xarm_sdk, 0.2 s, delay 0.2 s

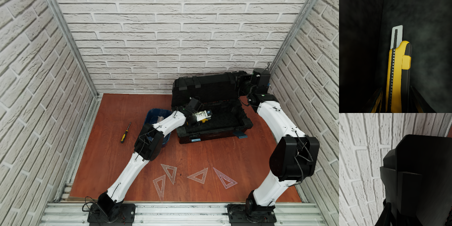R 551 -294 311, 94 8 -34, -33 -5 -94, 17. L 497 -112 25, 42 -40 -81, -90 -26 -34, 41. Camera -118 53 878, 62 0 -78, 0 -100 0
right.set_servo_cartesian([551.2, -294.0, 311.3, -109.7, -1.3, -84.6])
right.set_gripper_position(160)
left.set_servo_cartesian([497.3, -111.6, 25.4, -157.5, -28.3, -84.8])
left.set_gripper_position(396)

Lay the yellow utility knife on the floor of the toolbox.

right.set_servo_cartesian([551.2, -294.0, 311.3, -109.5, -1.2, -84.6])
right.set_gripper_position(110)
left.set_servo_cartesian([471.6, -92.9, 87.1, -158.8, -26.9, -84.2])
left.set_gripper_position(386)
